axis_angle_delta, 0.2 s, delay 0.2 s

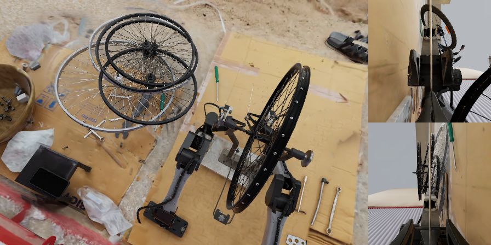R 610 69 98, 30 95 0, -2 0 -100, 42. L 554 74 98, 50 -86 -1, 2 0 100, 1. Camera 52 143 1040, 36 19 -91, 47 -88 0

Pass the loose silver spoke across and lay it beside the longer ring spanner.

right position: 0.1 -0.2 -0.2; rotation: -0.52 0.55 -0.65 0.8; gripper: 4.3
left position: -0.1 0.0 -0.4; rotation: 0.00 0.90 0.43 0.7; gripper: 0.0
